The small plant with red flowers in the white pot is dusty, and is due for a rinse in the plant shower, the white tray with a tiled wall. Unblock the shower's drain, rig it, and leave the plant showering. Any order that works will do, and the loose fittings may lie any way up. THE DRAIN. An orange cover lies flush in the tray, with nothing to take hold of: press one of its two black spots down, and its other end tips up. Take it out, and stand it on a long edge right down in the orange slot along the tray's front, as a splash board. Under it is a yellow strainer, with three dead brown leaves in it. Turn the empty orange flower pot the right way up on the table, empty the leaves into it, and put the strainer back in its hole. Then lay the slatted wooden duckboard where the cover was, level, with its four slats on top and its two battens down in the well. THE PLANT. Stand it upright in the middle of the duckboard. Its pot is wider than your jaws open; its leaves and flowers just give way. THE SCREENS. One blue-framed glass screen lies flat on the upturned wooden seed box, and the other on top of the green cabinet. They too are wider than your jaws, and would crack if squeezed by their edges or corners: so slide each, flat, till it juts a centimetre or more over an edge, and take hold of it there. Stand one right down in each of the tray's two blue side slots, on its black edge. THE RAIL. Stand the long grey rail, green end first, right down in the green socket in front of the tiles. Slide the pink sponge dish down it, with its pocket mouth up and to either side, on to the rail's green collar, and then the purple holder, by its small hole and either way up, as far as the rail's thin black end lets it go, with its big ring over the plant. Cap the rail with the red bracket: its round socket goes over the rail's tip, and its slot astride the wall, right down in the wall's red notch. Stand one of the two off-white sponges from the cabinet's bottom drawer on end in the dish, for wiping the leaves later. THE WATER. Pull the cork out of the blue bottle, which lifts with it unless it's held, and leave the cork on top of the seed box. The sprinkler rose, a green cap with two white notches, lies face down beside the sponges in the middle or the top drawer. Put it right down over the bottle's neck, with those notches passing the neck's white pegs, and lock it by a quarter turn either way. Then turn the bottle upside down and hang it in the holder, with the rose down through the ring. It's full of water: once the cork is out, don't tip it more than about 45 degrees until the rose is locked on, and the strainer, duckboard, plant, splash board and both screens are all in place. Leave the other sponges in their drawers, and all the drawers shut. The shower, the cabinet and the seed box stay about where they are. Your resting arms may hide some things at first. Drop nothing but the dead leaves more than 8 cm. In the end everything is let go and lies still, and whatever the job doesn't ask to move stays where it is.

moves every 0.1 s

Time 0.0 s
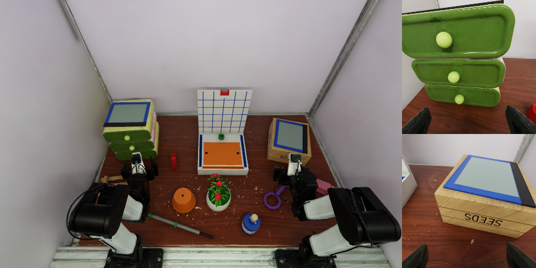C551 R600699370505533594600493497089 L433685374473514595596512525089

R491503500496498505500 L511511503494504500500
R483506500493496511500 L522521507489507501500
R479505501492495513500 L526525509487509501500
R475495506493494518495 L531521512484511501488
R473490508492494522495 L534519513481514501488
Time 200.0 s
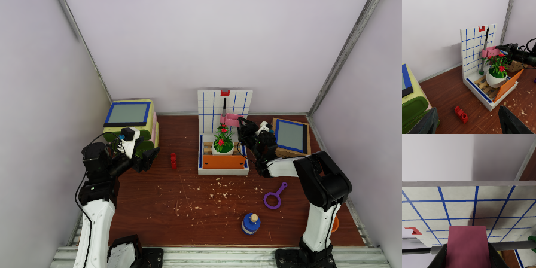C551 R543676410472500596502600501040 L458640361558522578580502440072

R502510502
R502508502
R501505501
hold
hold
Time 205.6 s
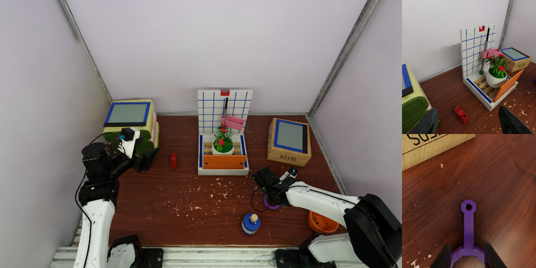C551 R588709338544576547572501430037 L458640361558522578580502440072

R504497498
R502498499
R501498500
hold
hold
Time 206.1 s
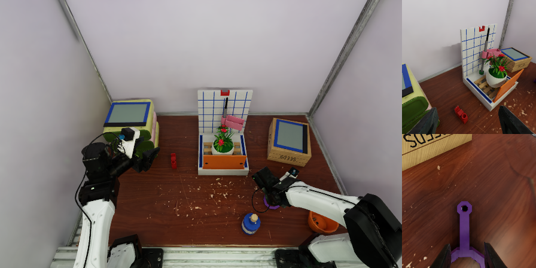C551 R589709338546575547571500430037 L458640361558522578580502440072

R499499501
hold
R499499501
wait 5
R500505508501499501500
R501509514502499501500
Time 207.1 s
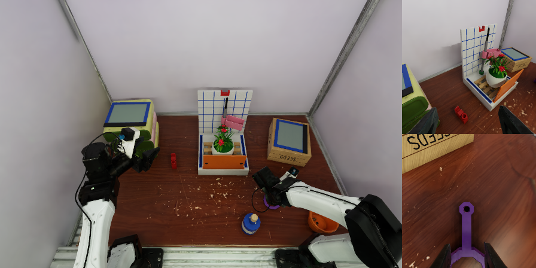C551 R589708339545575549572502430037 L458640361558522578580502440072

R502510513
R505516509
R506517505
R507518504498499498500
R505515502
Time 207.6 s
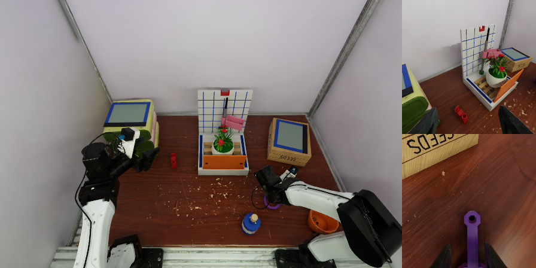C551 R590712343546574550572503431037 L458640361558522578580502440072

R504513503
R505512503
R505511502
R505513500497500499500
R506514499496500499500
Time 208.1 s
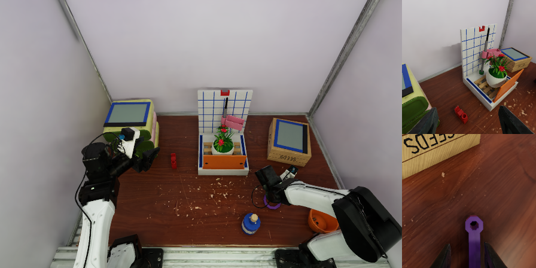C551 R592713344546573551572503431037 L458640361558522578580502440072

R506513498496500499500
R504511497496500500500
R502509497497500500500
R501509497497500500500
R501509497497500500500
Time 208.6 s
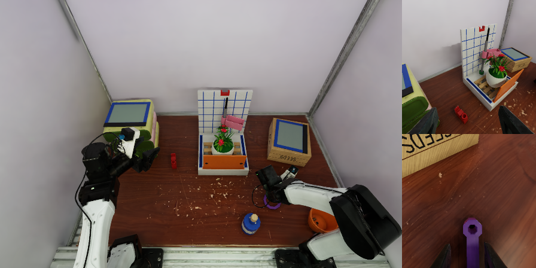C551 R593714344547573550572502430037 L458640361558522578580502440072

R501509496497500500500
R501507497
R501505497
R500503499
hold
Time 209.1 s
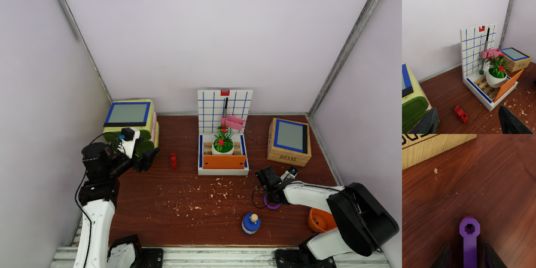C551 R593716344547574548572500430037 L458640361558522578580502440072

hold
hold
hold
hold
R500499500500500500470
R500499500500500500470
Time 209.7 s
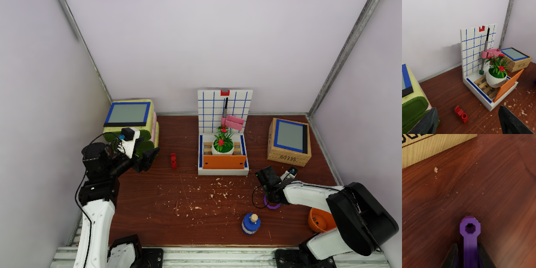C551 R593716344547574548572500430017 L458640361558522578580502440072

R500500500500500500486
R500499500500500500494
R500499500500500500494
R500500500500500500494
R501487498499500500490 L514503501495497496500
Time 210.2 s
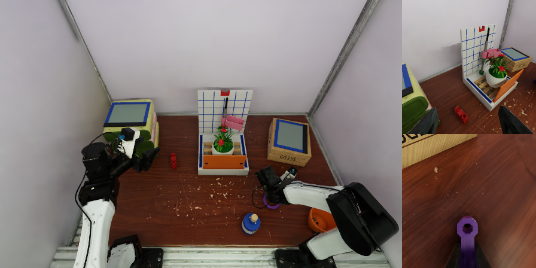C551 R593716343547574548572500430014 L458640361558522578580502440072

R502475497498500500490 L528507501490495492500
R502469496 L533509501488494490500
R491463507500496504490 L530510500487492489491
R483464514500493507490 L528511501485491488491
R477465518500490509490 L532510500485491487495
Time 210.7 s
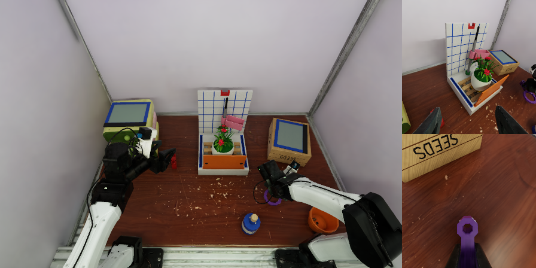C551 R591707345542577548574502433014 L474642358562526574578486440063

R481473515501492508490 L522507501488492490500
R481472515502492508490 L522506502489492489487
R481468516503492509490 L525505503489492488487
R478461522505491511490 L535504501489494487494
R481464520505493510490 L527502502491495489500
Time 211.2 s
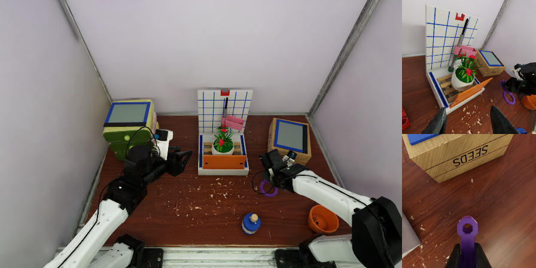C551 R585700351530580552579509440014 L487644356565529570576469443051

R481463520506493510490 L525500504492494488488
R480463519505492511490 L529497504492494486488
R477459522506492512490 L538496502492496484494
R480463519506493510490 L529495503494496487500
R479463519506492510490 L528493505494495486490
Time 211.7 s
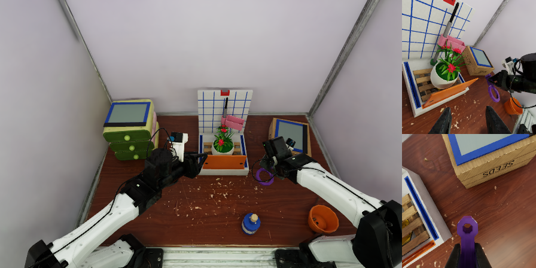C551 R577688360515580559582523447014 L502648354568531566571451449038

R479464519506492511490 L532492504494495485490
R477460522507491512490 L541493502493497483494
R480466519506493510490 L531492503495497486500
R480466521506493509490 L530490504495496485500
R481465523506494508490 L533489503494496483500
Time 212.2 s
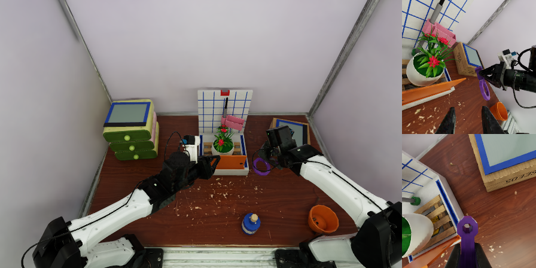C551 R571678367502577564582535455014 L515652352572529563564437456030

R480459527507494509490 L542492501493498482500
R484465521507495508490 L530493502495498485500
R489476513505496506490 L529494503494497485500
R493487506503497503490 L532493501493498483500
R495489505503498502490 L540497499492499482500
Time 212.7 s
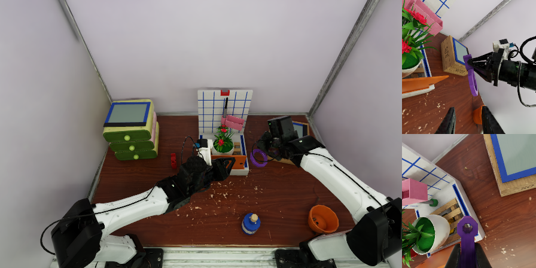C551 R568672372495575566582541459014 L528655351576526559554424464030

R495488506504499502490 L530498500494499486500
R495488506504499502490 L524497502495498488500
R496488506504499502490 L520494504496498489500
R496490505503499502490 L521496503496499490500
R497494504 L519500502496500492500
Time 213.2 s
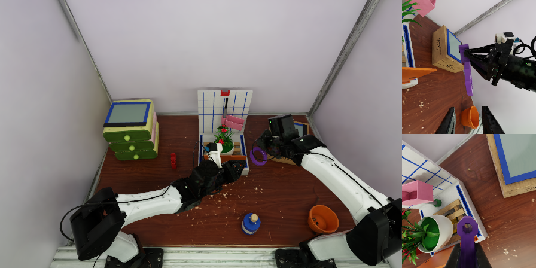C551 R567670373494574567582542461014 L537659350579523557546416470030

R498497503 L516501502497500493500
R499499502 L514498502498500494500
L514497501498500495500
L514497501499500495500
L514498500499500495500
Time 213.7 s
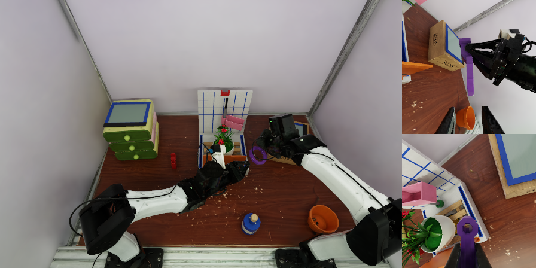C551 R567669374493573568581544462014 L541661350580522555542413474030

L513501501498500496500
L510500501499500497500
L508496502500500497500
L506495501
L506495501
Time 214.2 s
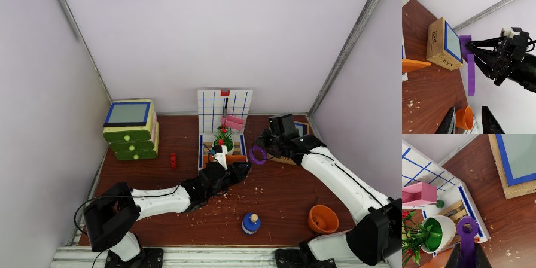C551 R567669374493573568581544462014 L542662350581522555540412476030

L506496501
L505497501
L504498501
L503498500
hold
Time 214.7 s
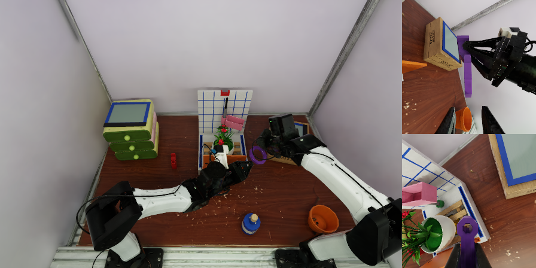C551 R567669374493573568581544462014 L544661350581521555539411475030

hold
hold
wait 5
L504503506
L509504511499499501500
L509504510
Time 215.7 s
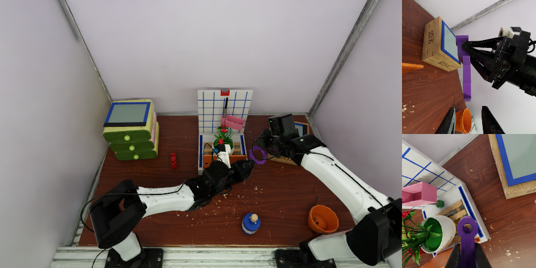C551 R567669374493573568581544462014 L546662351581521555539411475030

L508504510
L507504509
L507504510
L505503507
L504503507
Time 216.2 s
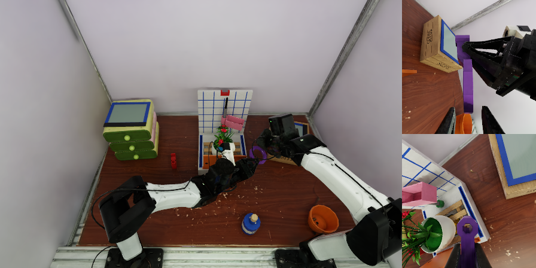C551 R567669374493573568581544462014 L550663354581521555540411476030

L504502507
L504502507
L504502507
L504501507
L502501507
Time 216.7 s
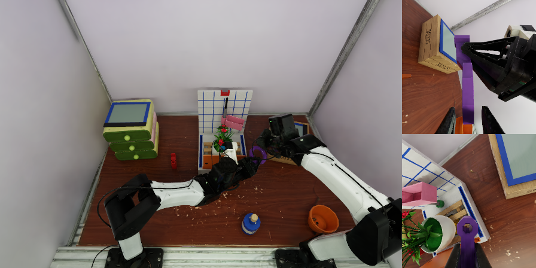C551 R567669374493573568581544462014 L553664355581521555540411476030

L500501505
L498501504
L498501504
L498501504
L498501504
L498501503
L499501502
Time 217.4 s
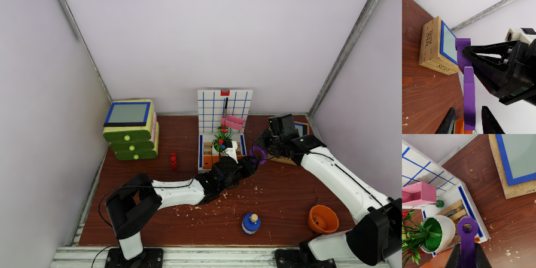C551 R567669374493573568581544462014 L552664356580521555540411476030

hold
hold
L500500499500500500470
L500499499500500500470
L500500500500500500490
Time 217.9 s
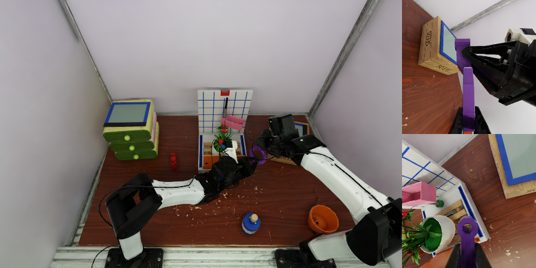C551 R567669374493573568581544462014 L553664356581521555540411476009

L500501499500500500491
L500501500500500500491
L500501500500499500491
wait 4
R500499500500500500525
R500499500500500500525
R500499500500500500519
L499498500
L499497499
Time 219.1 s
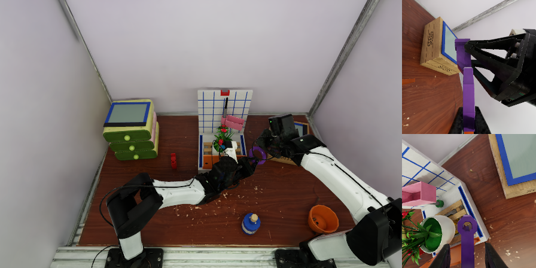C551 R567669374493573568581544462038 L552665357580522556540411477010

L499497499
R501488490 L499497499
R501477480 L499497499
R502475479 L499498499
R505467480506496498500 L499497499
R508466482511491495500 L499498499
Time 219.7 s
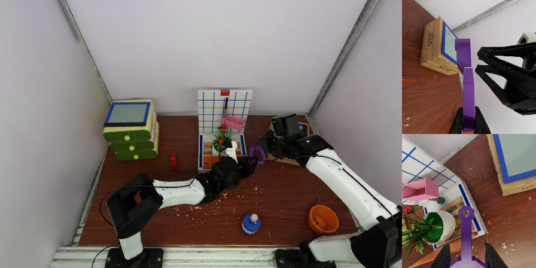C551 R568664369492572569583543464038 L552665357580522556540411477010

R509471486515486492500 L500497499497498501491
R509478490517483491500 L501497498493496501491
R506485493517482491500 L497485507493494498491
R504486496516483493500 L493469516496492494491
R502485496516483494500 L489456524499491490491
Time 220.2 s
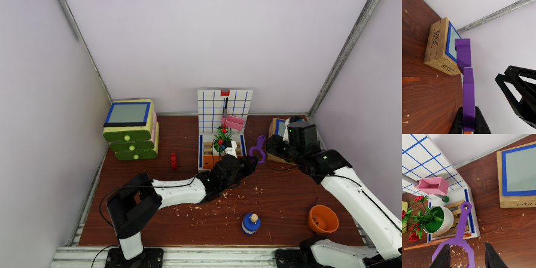C551 R572658366486561578591538487038 L552664359577525558541410485010

R500485498513487497500 L490461519500493491491
R500484497514487497500 L485460522501492491491
R500484495514486497500 L483461523500492491491
R501485493515484496500 L481457526501492490491
R501482492516483496500 L478452528501491489491
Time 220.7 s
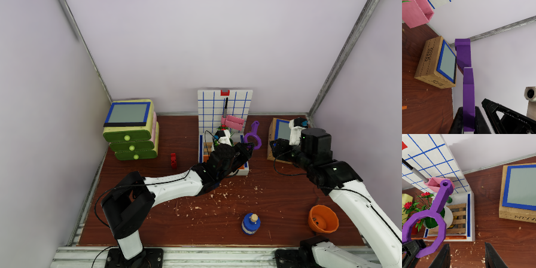C551 R574655365479553582594534502038 L548655367574519565534407488010

R500481492517482496500 L476450527502490489491
R499482492517482496500 L476452524502491489491
R498483492517482496500 L474454523502491490491
R497483493517482495500 L472456523501490490491
R496483493517482495500 L472457523501490490491
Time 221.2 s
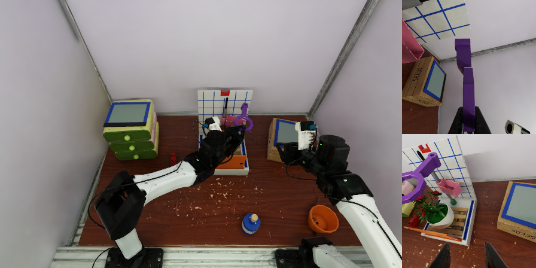C551 R578651363467541585594526524038 L538640378566509575523403491010

R496484492518482495500 L471457521500490490491
R496485492517482496500 L472459519499491490491
R495485492516484496500 L473463516499492491491
R493485493514485497500 L477467513499493492491
R492487494511488498500 L483475508499495494491
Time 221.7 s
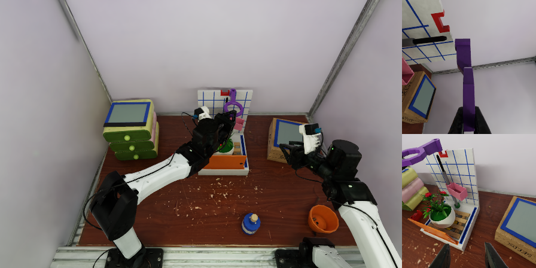C551 R579648363457531585590516540038 L529630386558503582514401494010

R495487491514486496500 L490481503497496493491
R498487489517484495500 L495483499495497491491
R498488489515485496500 L496484498496498492491
R496489491513487497500 L497487498498498494491
R496490492510489497500 L497491498499499496491
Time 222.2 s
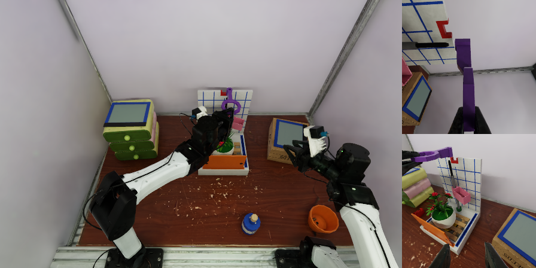C551 R580645362448522583585506552038 L527630388554504584508400500010

R499493493508491498500 L497494497
R501495494508493498500 L498497497
R501496494507494498500 L498500497
R500498494506494498500 L499502497
R498497495505495499500 L499500497
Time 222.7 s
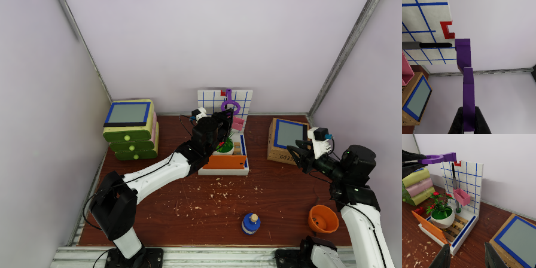C551 R582644361446519582583501555038 L527631387554505584507400501010

R496497496504496500500 L499497497
R495497496503496500500 L499495497
R496497496502497500500 L499496497
R496497496502497500500 L499497497
R496497497502497500500 L499497497
